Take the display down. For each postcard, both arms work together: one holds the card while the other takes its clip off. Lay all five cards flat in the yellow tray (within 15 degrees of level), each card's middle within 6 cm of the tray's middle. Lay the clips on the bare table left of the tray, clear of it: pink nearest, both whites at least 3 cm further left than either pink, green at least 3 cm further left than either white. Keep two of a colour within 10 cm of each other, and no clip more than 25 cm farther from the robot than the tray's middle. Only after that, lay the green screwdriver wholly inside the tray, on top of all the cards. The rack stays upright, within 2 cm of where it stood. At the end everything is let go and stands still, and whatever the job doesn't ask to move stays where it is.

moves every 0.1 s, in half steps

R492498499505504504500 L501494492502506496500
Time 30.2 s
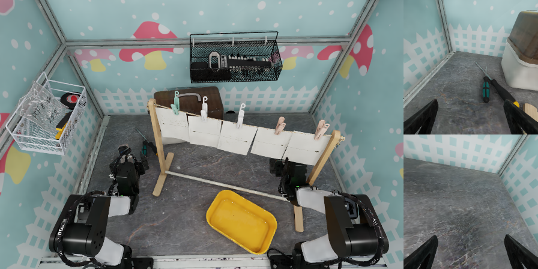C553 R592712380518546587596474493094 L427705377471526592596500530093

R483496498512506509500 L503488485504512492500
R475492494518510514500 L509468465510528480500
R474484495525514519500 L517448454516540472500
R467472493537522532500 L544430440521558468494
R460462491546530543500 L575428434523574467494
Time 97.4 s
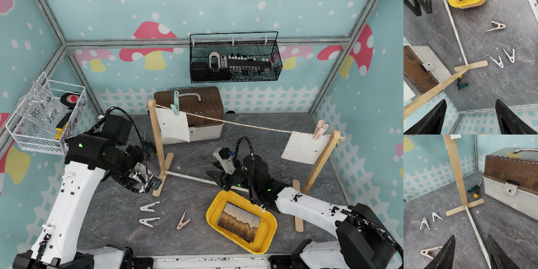C553 R508686354416530546550507586046 L458661338528592529449540424071

R416318542629428552500 L532412515519524470507
R428314531633434551500 L533416520518518468505
R444332513624444545500 L536416523516514465507
R459358499614452538500 L535414526515512461505
R459384484589464530500 L537414532512510457506
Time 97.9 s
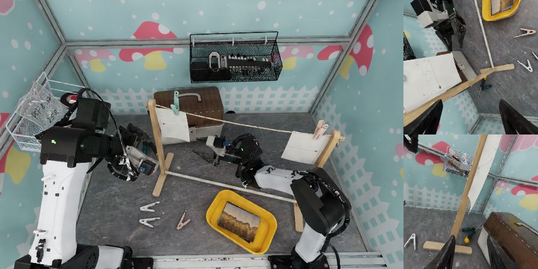C553 R495669367403489522525464590046 L462640344548576544457564437081

R454404480570472521500 L541416536510508454500
R451420485548480516500 L545420538503508449500
R446434496534486511500 L544418544500506444500
R464450515523490507491 L548428549493508442500
R484462535516492505491 L552438551486510440500
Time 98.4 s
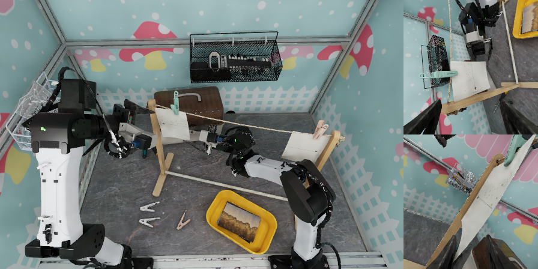C553 R487658370403479511521446582040 L468623353569555546477578442084

R499472544512492503490 L553452548480512442500
R506476546510492503495 L550458545476514443500
R509478544507492502492 L546464540476516450500
R507478538506492501494 L544470537477518454500
R505478529504492502494 L543486535480514468500
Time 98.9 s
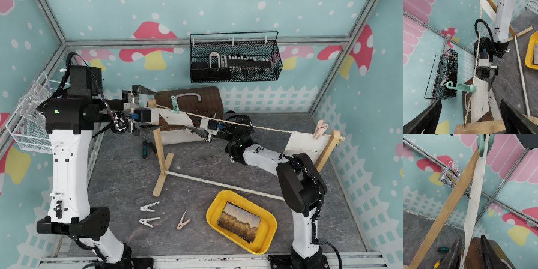C553 R488655381403479511521445581027 L476617361586536536496574433084

R504480525504492502500 L543500532483510478500
R501484512505492504500 L540514532488502491500
R500488503507492502500 L541526534491496502500
R499490496507492502500 L534532537493490508500
R499486493507492502500 L525532539496486511500
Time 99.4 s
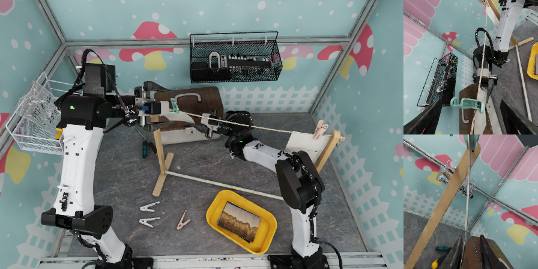C553 R489655384403479510520446582026 L483618364588534533498571430084

R499484493508494504500 L513528533497486510500
R501484494508494504500 L505522526498490507500
R501484494508494504500 L502516519498492504500
R501484494508494504500 L503512513498496504500
R501484494508494504500 L503512510
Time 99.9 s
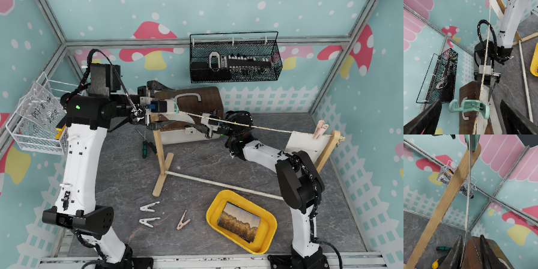C553 R489655384403480509519446582026 L484620367586536536500571429084

R501484494508496504500 L503512508
R499484496508496504500 L503512508
R499486496508496504500 L503512508
R500486497508496504500 L503512508
R501488494507496502500 L503512508
